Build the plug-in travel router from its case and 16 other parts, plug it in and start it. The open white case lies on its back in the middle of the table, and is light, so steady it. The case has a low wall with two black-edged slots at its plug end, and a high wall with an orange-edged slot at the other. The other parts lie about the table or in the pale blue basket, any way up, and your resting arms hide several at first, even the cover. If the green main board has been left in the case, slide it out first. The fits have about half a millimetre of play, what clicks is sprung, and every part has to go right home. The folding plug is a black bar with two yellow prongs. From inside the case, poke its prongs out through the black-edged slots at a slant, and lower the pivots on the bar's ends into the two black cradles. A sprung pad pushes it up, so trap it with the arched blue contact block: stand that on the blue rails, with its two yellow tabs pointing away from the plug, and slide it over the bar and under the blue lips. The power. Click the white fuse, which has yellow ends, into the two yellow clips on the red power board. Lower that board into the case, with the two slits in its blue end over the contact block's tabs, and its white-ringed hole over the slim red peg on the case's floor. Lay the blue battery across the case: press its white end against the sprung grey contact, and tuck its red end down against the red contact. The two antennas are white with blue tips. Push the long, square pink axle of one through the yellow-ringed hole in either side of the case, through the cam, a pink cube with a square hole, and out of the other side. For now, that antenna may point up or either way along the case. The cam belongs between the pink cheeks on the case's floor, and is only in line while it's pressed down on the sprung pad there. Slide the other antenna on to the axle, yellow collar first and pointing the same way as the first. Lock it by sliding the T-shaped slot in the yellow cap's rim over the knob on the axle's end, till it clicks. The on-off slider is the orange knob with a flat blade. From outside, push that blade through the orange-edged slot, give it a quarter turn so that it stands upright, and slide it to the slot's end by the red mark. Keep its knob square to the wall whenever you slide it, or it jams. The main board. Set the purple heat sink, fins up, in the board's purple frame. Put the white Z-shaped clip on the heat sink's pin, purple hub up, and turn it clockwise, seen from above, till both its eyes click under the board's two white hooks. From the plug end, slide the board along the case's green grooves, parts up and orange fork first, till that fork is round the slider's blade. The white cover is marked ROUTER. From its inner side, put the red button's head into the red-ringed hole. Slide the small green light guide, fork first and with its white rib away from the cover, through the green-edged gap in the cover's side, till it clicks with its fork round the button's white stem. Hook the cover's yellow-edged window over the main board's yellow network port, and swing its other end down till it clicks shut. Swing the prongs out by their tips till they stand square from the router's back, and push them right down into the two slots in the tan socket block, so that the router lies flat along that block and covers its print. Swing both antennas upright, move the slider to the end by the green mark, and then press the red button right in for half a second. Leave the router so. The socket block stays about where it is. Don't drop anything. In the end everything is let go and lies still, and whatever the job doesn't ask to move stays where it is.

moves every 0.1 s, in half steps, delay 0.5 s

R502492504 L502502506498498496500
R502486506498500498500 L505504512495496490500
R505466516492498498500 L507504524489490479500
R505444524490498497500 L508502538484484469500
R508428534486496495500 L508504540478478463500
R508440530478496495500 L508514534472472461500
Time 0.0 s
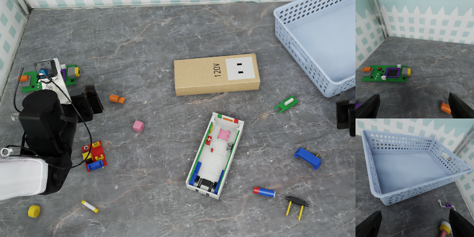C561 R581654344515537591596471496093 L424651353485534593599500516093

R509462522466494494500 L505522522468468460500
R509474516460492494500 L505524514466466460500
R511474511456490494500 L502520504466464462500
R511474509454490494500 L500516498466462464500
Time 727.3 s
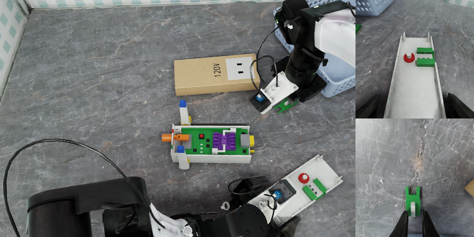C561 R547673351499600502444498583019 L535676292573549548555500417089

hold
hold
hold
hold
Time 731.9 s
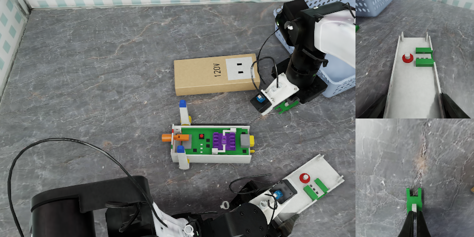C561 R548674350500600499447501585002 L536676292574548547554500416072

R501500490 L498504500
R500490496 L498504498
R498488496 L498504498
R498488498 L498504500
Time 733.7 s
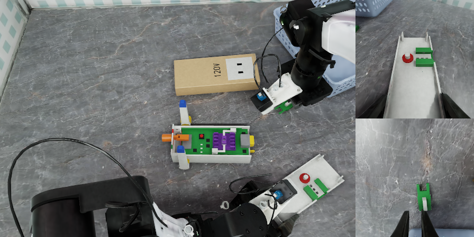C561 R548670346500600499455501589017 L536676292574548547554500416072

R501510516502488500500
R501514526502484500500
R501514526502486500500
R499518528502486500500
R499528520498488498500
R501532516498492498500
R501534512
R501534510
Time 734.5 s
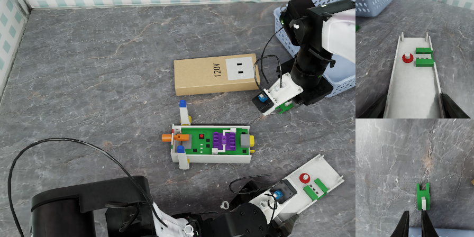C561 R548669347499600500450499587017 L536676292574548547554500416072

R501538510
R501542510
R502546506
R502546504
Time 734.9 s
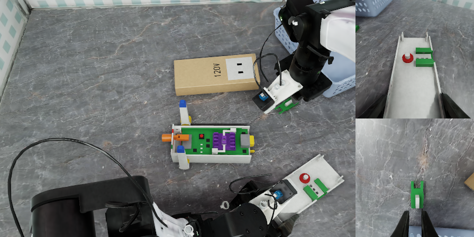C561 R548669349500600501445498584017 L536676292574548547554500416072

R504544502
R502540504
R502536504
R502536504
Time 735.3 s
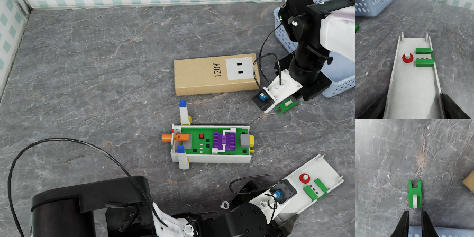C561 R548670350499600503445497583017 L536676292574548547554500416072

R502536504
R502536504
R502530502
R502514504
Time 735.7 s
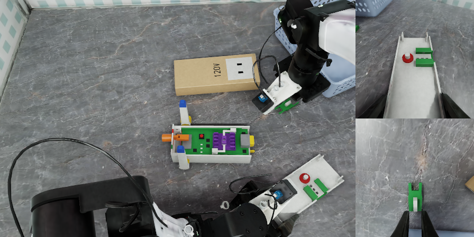C561 R548671350499600503445497583017 L536676292574548547554500416072

R502500504
hold
hold
hold
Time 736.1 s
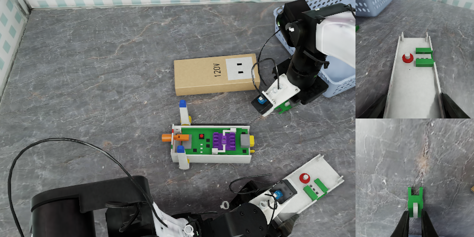C561 R548675350500600501445499583017 L536676292574548547554500416072

hold
hold
hold
hold
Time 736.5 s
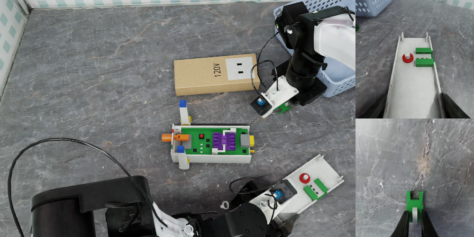C561 R548676350500600501445499583017 L536676292574548547554500416072

hold
hold
hold
hold
hold
hold
hold
R500498500500500500494
R498496500500500500494
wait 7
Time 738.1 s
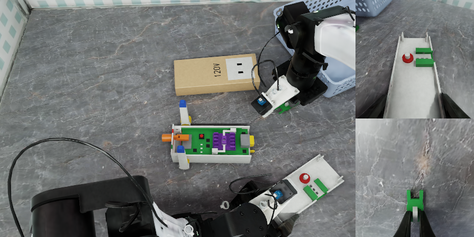C561 R548676350500600501445500583012 L536676292574548547554500416072

hold
hold
hold
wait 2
R500500500500500500495
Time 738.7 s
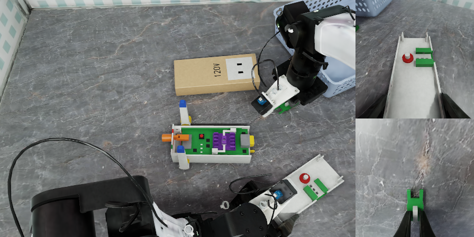C561 R548675351500600501445500583012 L536676292574548547554500416072

R502502500500500500495
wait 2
R500502500500500500495
R500502500500500500495
R500502500500500500495
R500502500500500500495
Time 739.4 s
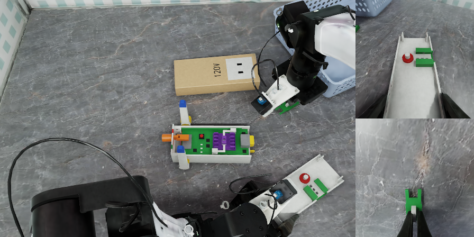C561 R548675351500600501445500583006 L536676292574548547554500416072

R500502500500500500495
R500502500500500500505
hold
R500500500
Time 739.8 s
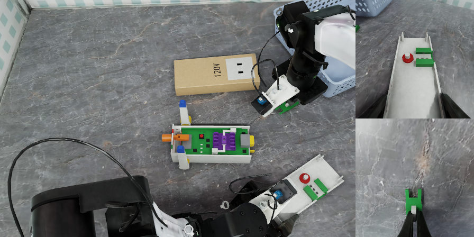C561 R548675351500600501445500583005 L536676292574548547554500416072

R500498500
R500488500
R500480500
R498466494500502500500
R495454490500504500500
R499446472500518500500
R502438460502530500500
R503438444502542500500
R506448428500550500500
R508462421498554500500
R508468421498558500500
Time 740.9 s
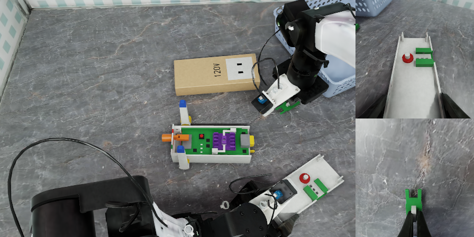C561 R548674350500600499446501584005 L536676292574548547554500416072

R508470425500558500500
R508472427500560500500
R508476427502560500500
R510480427502560500500
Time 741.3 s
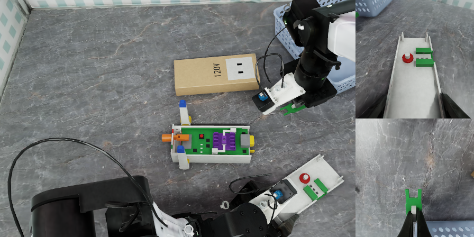C561 R549665342500600501462500593005 L536676292574548547554500416072

R510486425502560500500
R510488429504560502500
R510494429504560502500
R512496431504560502500
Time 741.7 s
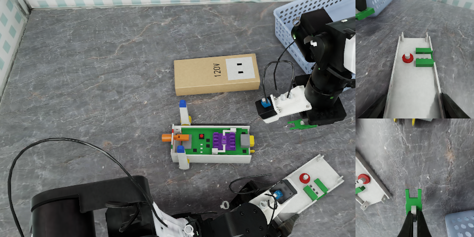C561 R551661329501600499488502599005 L536676292574548547554500416072

R510502431504560500500
R510506431504560500500
R512510431504560500500
R514514433506560502500
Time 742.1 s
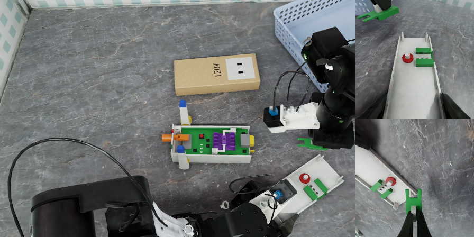C561 R554659316501600497516502599005 L536676292574548547554500416072

R517516435506560502500
R515520437506560500500
R508514462504544500500
R506518468504540500500
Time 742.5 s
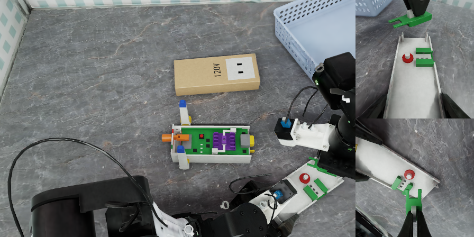C561 R557660303502600497543502590005 L536676292574548547554500416072

R506520472504536502500
R508522464504534502500
R503514478504526502500
R499516490506520502500
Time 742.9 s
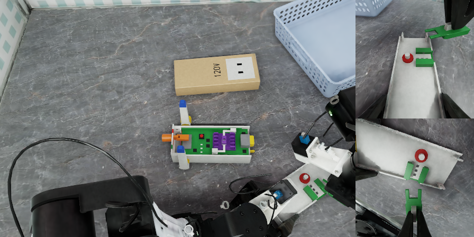C561 R560662291502600497565501576005 L536676292574548547554500416072

R498520496504516502500
R498524494504514502500
R498520498504512502500
R496516500506510502500
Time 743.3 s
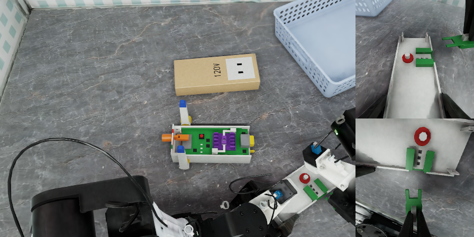C561 R562665285502600497577501564005 L536676292574548547554500416072

R494516504506506502500
R494518506506504502500
R494518508504502502500
R494514506
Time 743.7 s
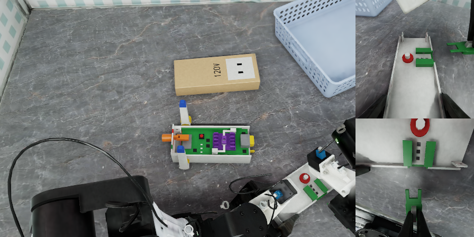C561 R563668283502600496582501558005 L536676292574548547554500416072

R496510504
R496508502
R496508502
R496508502
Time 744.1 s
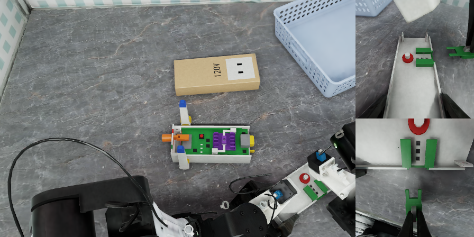C561 R562670282502600497583500556005 L536676292574548547554500416072

R498506500
R498504500
hold
hold
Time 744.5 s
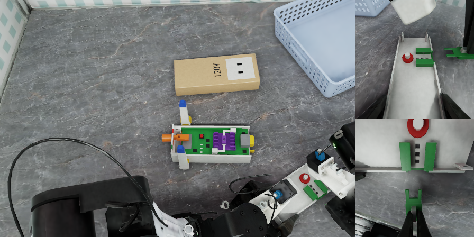C561 R562670283501600498583500556005 L536676292574548547554500416072

hold
hold
hold
hold
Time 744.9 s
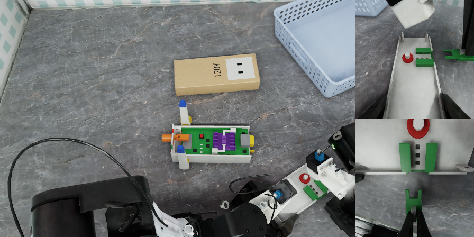C561 R562671283501600498583500555005 L536676292574548547554500416072

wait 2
R502502500
R504506502500502500500
R504512506
R504516508502504502500
R503512510
R503510512
R501510514
R499510514
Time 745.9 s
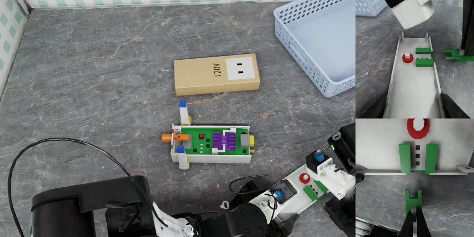C561 R562672283501600498583500555005 L536676292574548547554500416072

R497508512
R495504512
R495502512
R497500510
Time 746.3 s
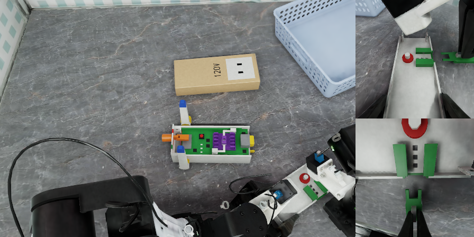C561 R562674283501600498584500554005 L536676292574548547554500416072

R498498508
R498498508
R498498508
R496498508
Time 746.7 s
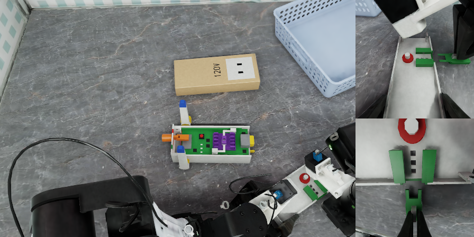C561 R562675284501600498584500554005 L536676292574548547554500416072

R496498508
R496498508
R496498508
R496498506
R496498506
R498498504
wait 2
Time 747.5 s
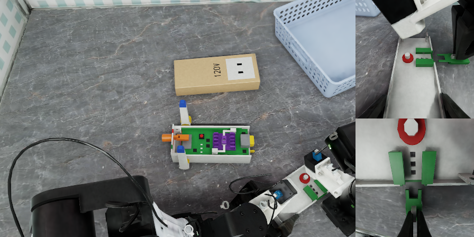C561 R562675285501600498584500554005 L536676292574548547554500416072

hold
R500498496
R500498496
R502498496
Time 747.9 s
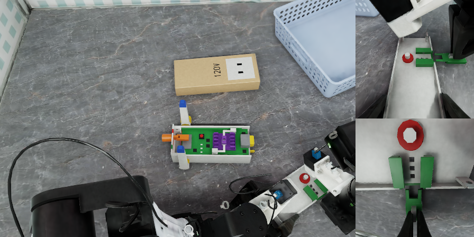C561 R562675286501600500584500554005 L536676292574548547554500416072

R502498496
R502498496
R502500496
hold
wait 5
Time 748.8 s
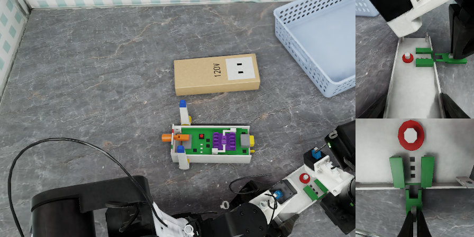C561 R561675286501600499584500554005 L536676292574548547554500416072

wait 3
R500500500
R498500502
R496500504
R494500506
R493500510
R491500513
R491500515
R491500515
R491500515
R491500513
R491500513
R491500513
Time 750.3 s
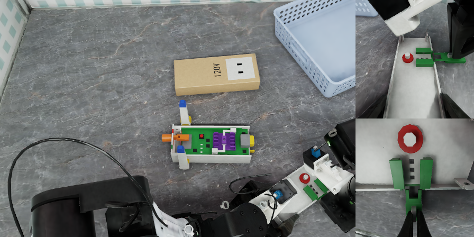C561 R561675286501600499584500554005 L536676292574548547554500416072

R489500513
R491500513
R491500513
R491500513
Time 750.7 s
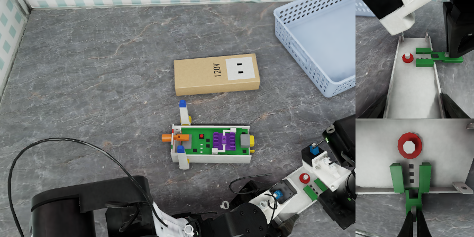C561 R561675288501600499584500554005 L536676292574548547554500416072

R493500510
R492500508
R492500508
R492500508
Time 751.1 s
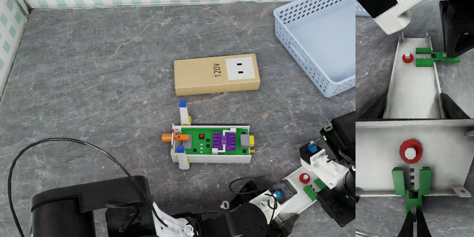C561 R560674289500600499584500554005 L536676292574548547554500416072

R492500508
R494500506
R496500506
R498500504
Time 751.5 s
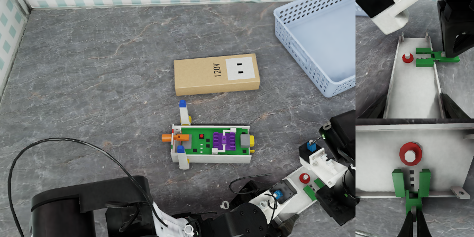C561 R560674289501600499584500554005 L536676292574548547554500416072

R500500504
R500500504
R500500504
hold
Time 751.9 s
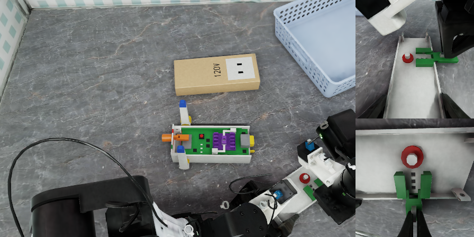C561 R559674289501600498584500554005 L536676292574548547554500416072

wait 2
R500500504
R498500506
R498500506
R496500506
R496500504
R496500504
R496500504
R496500504
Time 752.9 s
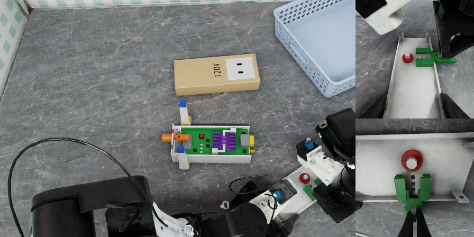C561 R559674290500600499585500553005 L536676292574548547554500416072

R496498504
R496498506
R494500506
R494500508
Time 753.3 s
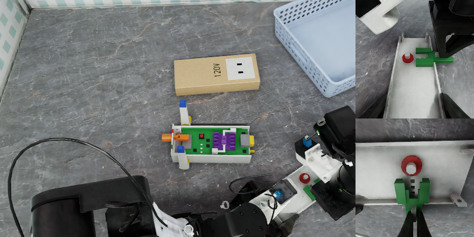C561 R558675291500600499584500554005 L536676292574548547554500416072

R492498508
R492498508
R492498508
R493498510
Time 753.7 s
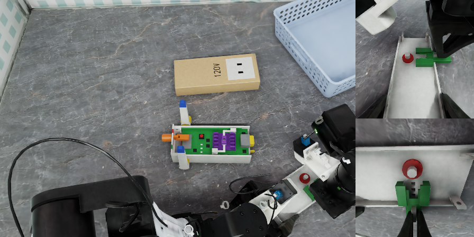C561 R557674292500600499584500554005 L536676292574548547554500416072

R493498510
R494498508
R494498506
R496498504
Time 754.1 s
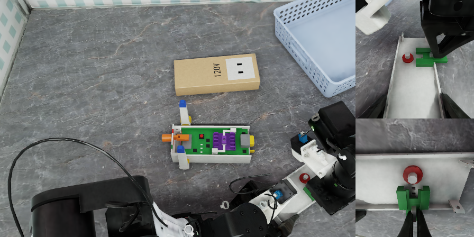C561 R556675294500600499584500554005 L536676292574548547554500416072

R496498504
R496498504
R496498504
R498498504
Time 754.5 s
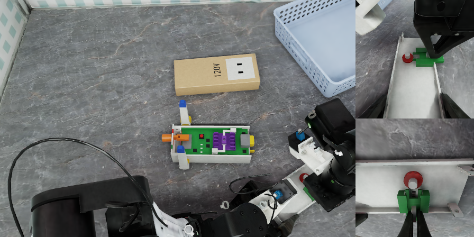C561 R556675295500600498584500554005 L536676292574548547554500416072

R498498504
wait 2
R498500504
R496498504
R496500506
R495500510
R493500510
R493500512 L502500496
R491500511 L502500494
R491500513 L502500494
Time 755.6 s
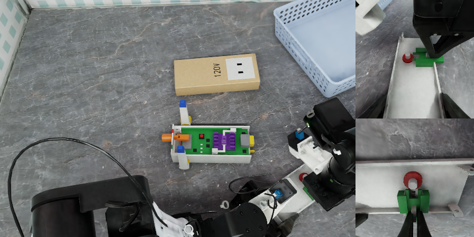C561 R555674295501600498585500553005 L536676292574548547554500416072

R489500513 L502500494
R489500515 L502500494
R487500517506498504500 L503500490500506500490
R485500519506498506500 L507500486498508500490
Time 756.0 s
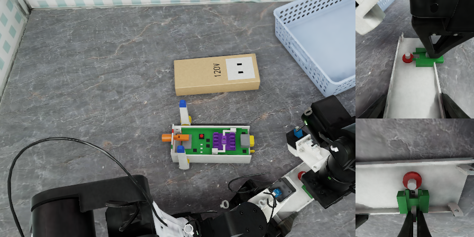C561 R555674296502600498585500553005 L536676293573548548555500417072

R483498521508498506500 L509498481498508498490
R481498525510498507500 L511498477498510498490
R480496529512498507500 L513498475498512498490
R478496531513498509500 L514498471498514498490
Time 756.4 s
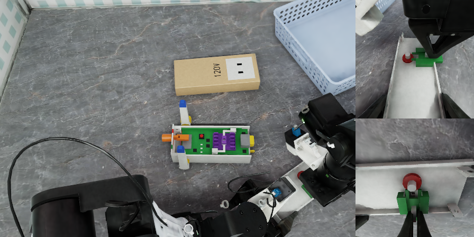C561 R555674297503600497585500553005 L536676293573548549556500417072

R478496533515498509500 L516498471498516498490
R478496535515498511500 L516496469498516498490
R478496535515498511500 L516496469498516498490
R478496535515498511500 L516496469498516498490
R478496535515498511500 L516498469498516498490
R478496535515498511500 L516498469498516498490
R478496535515498509500 L516498469498516498490
R478496533515498509500 L516498469498516498490
R480496531513500509500 L516496469496516498490
R482496529513500509500 L516498469496516498490
R485496523508500508500 L516496469496516498490
R489496517506502506500 L516498469496516498490
R493496510504502504500 L516498467496516498490
